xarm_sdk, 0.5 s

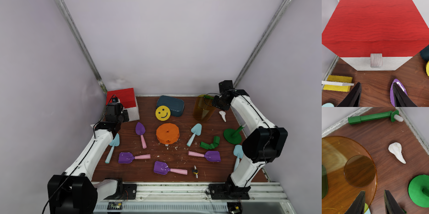R 469 -329 191, 45 -21 -87, -51 -86 -6, 27. L 391 320 208, 78 16 -61, 21 -98 1, 52. Camera -49 63 800, 64 1 -77, 0 -100 -1
right.set_servo_cartesian([468.8, -329.3, 190.8, -176.0, -29.6, -33.0])
right.set_gripper_position(244)
left.set_servo_cartesian([391.4, 319.9, 208.0, 179.3, -52.6, 12.8])
left.set_gripper_position(472)

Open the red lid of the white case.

right.set_servo_cartesian([468.8, -329.3, 190.8, -175.9, -29.7, -33.0])
right.set_gripper_position(243)
left.set_servo_cartesian([395.5, 320.1, 218.9, 179.5, -55.6, 13.2])
left.set_gripper_position(471)
